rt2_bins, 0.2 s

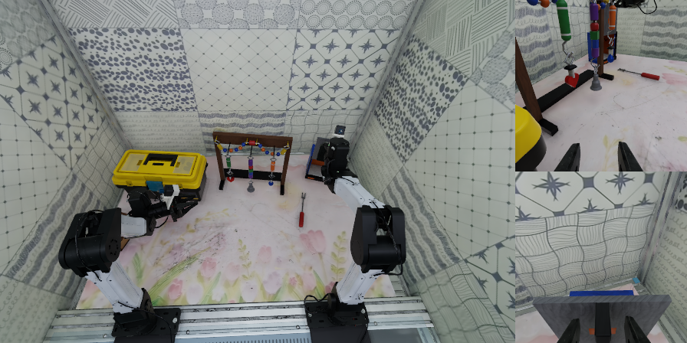R 544 -364 264, 92 -28 -26, -30 -96 0, 35. L 378 192 139, 39 -92 -9, -92 -39 1, 31. Camera -97 -28 876, 64 -4 -77, -4 -100 2

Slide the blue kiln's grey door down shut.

0 130 127 127 128 128 128 151 128 128 128 128 128 128 163
